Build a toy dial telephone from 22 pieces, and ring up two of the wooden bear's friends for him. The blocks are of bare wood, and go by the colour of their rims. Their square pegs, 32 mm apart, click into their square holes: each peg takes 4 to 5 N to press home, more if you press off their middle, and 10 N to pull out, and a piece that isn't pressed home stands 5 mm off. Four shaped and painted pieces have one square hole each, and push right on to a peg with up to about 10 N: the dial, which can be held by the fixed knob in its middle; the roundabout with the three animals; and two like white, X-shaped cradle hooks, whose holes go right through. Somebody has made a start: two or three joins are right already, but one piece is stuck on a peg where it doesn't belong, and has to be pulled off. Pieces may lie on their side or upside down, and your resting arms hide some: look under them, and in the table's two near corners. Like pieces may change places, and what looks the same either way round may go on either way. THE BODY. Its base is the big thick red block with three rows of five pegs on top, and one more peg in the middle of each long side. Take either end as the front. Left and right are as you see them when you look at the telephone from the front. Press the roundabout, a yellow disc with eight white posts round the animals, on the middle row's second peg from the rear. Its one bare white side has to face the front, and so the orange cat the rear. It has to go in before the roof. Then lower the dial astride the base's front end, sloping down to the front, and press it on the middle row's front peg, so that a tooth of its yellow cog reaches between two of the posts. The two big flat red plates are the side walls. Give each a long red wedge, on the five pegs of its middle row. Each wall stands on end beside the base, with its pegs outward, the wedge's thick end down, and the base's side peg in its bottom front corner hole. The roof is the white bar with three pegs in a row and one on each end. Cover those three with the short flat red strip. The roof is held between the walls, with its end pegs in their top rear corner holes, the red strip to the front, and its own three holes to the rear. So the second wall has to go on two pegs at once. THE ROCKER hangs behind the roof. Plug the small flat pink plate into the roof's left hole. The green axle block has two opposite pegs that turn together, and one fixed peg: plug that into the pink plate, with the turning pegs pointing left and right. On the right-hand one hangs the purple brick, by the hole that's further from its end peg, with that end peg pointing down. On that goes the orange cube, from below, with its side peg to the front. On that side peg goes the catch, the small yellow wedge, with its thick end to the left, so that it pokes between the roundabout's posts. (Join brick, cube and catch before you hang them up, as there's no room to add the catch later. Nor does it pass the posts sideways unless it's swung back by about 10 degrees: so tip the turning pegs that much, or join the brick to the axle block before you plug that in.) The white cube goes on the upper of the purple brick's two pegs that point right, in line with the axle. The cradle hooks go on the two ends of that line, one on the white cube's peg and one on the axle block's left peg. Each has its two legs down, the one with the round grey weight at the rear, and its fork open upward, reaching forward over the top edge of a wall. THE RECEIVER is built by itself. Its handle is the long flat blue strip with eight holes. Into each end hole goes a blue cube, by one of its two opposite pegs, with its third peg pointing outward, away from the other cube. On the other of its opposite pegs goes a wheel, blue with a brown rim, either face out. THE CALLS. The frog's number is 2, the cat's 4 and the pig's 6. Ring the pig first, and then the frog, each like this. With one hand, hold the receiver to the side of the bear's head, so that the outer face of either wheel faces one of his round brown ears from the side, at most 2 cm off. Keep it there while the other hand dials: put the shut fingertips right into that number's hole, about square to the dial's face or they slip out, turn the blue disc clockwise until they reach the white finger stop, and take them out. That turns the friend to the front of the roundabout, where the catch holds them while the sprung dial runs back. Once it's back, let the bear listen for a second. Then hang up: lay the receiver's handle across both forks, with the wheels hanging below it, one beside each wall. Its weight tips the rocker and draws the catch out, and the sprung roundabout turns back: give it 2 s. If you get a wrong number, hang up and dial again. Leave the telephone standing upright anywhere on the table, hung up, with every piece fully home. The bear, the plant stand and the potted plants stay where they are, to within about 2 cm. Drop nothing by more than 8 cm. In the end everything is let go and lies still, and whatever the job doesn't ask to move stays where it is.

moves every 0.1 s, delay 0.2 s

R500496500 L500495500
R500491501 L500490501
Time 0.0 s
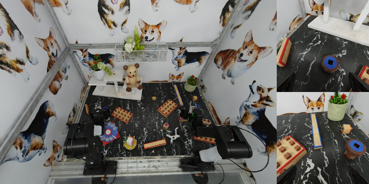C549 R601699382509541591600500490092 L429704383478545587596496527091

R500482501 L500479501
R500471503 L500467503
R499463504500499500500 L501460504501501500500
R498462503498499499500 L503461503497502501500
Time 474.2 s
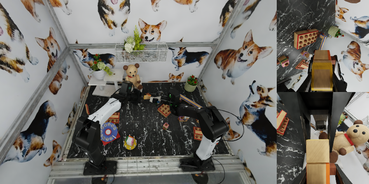C549 R520668389409512539516422561043 L516665387576549542518422560031

R500496499 L501497500
R500497499 L501497500
R500496499 L501498500
R500497499 L501498500
R500497499 L501498500
R500497499 L501498500
R500497499 L501498500
R500498499
R500497499501499500518
R500498499501499500518
R500498499501499500517
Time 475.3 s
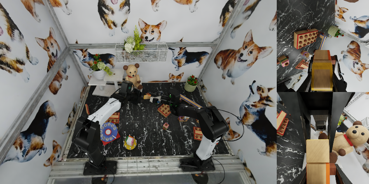C549 R520667389408511539516422560043 L516664387576549542518422560031

R508504512498507499500 L499500503
R514509522496513497500 L498500504501498501490
R516511526494516497500 L498500504501497501490
R516513528494517496500 L498500504501498501490
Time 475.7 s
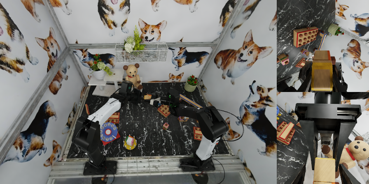C549 R516664381403505524510419557060 L516664386578548540518422560031

R517513529494517496500 L498501504501497501490
R517513529494517496500 L497501504501497502490
R523513527494518496500 L498501503501498502490
R529512524494518496500 L497502503500497502490
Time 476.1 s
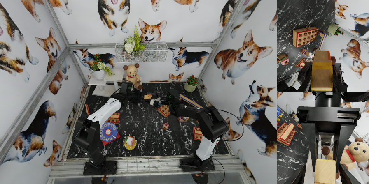C549 R516664381403505523509419557060 L516664386578548540518421559031

R539512520492518496500 L497502504500497502490
R548514519489519496500 L497502504500497502490
R547517526481522496500 L496502504500497502490
R541520532472524497500 L496502504500497502490
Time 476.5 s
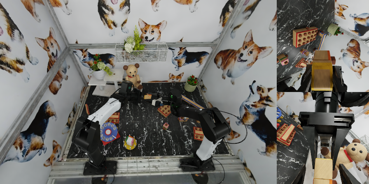C549 R519661379403504523510418556060 L516664386578548540518421559031

R535525539463526497495 L497503503500497502490
R535529543457529498495 L497503503500497502490
R537530547454532498494 L497503503500497502490
R540529548452534498500 L496503504500497502490
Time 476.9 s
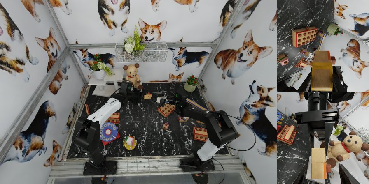C549 R526660380404507527514428568057 L516663386578548540518421559031

R543532547451536499500 L496503504500497502490
R546536544451537499500 L496503503500497502490
R548541539451538498500 L497503503500497502490
R550542536451539498500 L497503503500497502490
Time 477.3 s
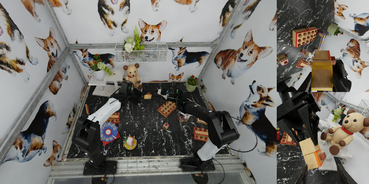C549 R530661388408516535526458587053 L516663386578548541518421559031

R551541533452539498500 L497503503500497502490
R553541530453540498500 L496503503500497502490
R555542526454541497500 L496503503500497502490
R557544522454541497500 L497502503
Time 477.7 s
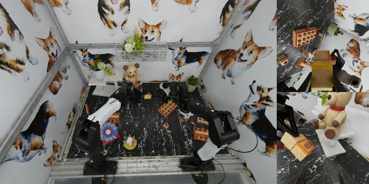C549 R535664393413527542541491591053 L516663386578548541518421559031

R559546517455542496500 L498502502
R561546514456542495500 L497502502
R562546510456543495500 L498502502
R562545506457543494500 L498502502
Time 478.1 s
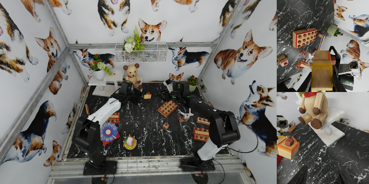C549 R542669398421539548559526576053 L516664387577548542518421559031

R564545502458543494500 L498502501
R564546498458543493500 L498502501
R566546494458544492500 L498502502
R566545490458544491500 L498502501
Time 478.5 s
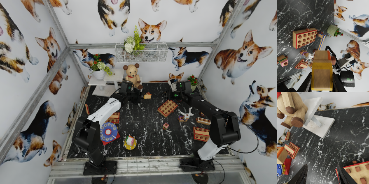C549 R552674399432554551574554541053 L516664387577548542518421559031

R567545485459545490500 L498502501
R568546481458545489500 L498502501
R568546476459545488500 L498502501
R569543473459545487500 L498502502
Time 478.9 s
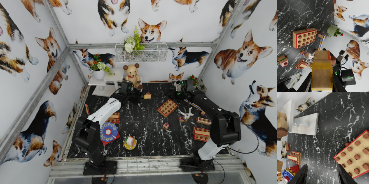C549 R561678398444566549576565499053 L516664387577548542518421559031

R569540468460545486500 L498502501
R569538465461545485500 L498501501
R569535460461545484500 L499501500
R569533457461545483500
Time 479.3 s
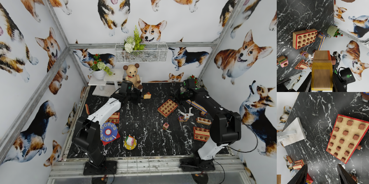C549 R570682393456579543566561456053 L516664387576548543517421559031

R568531455462543481500
R566529452463542480500
R564529450465539479500
R562528449466537478500
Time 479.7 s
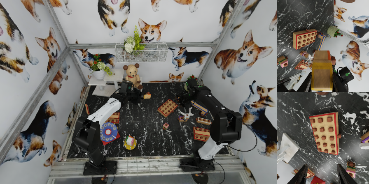C549 R580686386468589534544545423053 L516664387576549543517421559031

R559526451469532478500
R556525454471528478500
R552526458475522479500
R549528461477518479500
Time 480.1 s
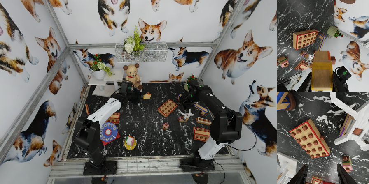C549 R586689379478595522520527406053 L515664387576549543518421559031

R544531463479513480500
R541533465480509481500
R540528469482506481500
R539523472483505481500
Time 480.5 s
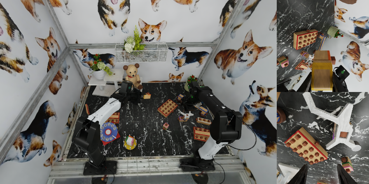C549 R589692376483597518508519402053 L515664387576549543518421559031

R539519472484504482500
R538518471484504482500
R538518470484504482500
R538518470483503482500
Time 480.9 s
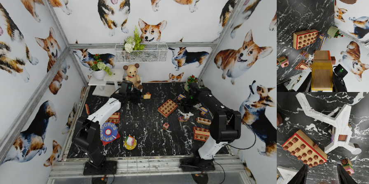C549 R590694376483597517506519402053 L515664387576549543517421559031

R538518470483503482500
R538517470484503482500
R538517470484504482500
R538517470484504482500
R538517470483503482500
R538517470483503482500
R538517470483503482500
R538517470483503482500
R538517470483503482500
R538517470483503482500
R538517470483503482500
R538517470483503482500
R535515471485503483500
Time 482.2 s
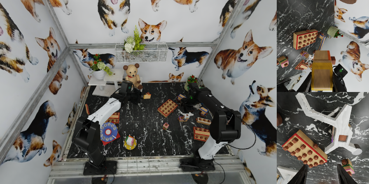C549 R590695376484597517506518402053 L515664387576549543518421559031

R529510473487501484500
R523505477490500486500
R520503481491500487500
R519503482492499488500
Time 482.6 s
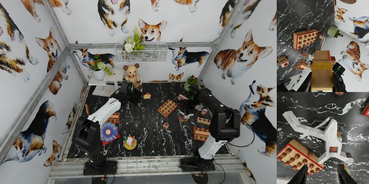C549 R594698373489599511504511401053 L515664387576549543518421559031

R519503483492499488500
R518503483492499489500
R518503483492500489500
R518503483492500489500
R518502484492500489500
R518502484493500489500
R518503484493500489500
R518502484493500489500
R518502484493500489500
R518502484493500489500
R518502484493500489500
R518502484493500489500
R517502485493500490500
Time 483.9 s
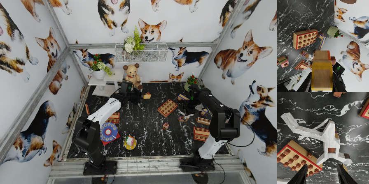C549 R595698372490599510504510401053 L515664387576549543518421559031

R514502489495500491500
R511501492497500493500
R509501495498499494500
R508500496498499495500
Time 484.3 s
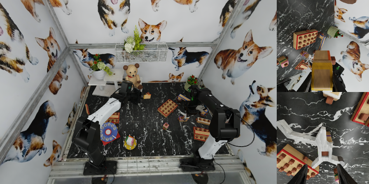C549 R597698369494600505504506400053 L515664387576549543518421559031

R508500497499499495500
R508500497499500495500
R508500498499500495500
R507500498499500495500
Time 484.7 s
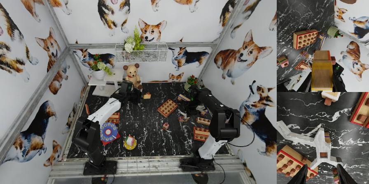C549 R597698369495600504505505400053 L515664387576549543518421559031

R507500498499500495500
R507500498499500495500
R507500498499500495500
R507500498499500495500
R506500498499500496500
R504500499
R502500499
hold
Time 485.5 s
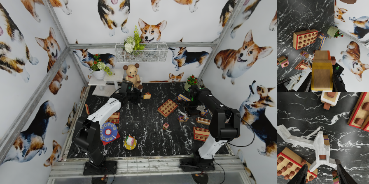C549 R599698368498600504505504400053 L515664387576549543518421559031

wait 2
R501506501
R501512502501500499500
R501518502
R501520504
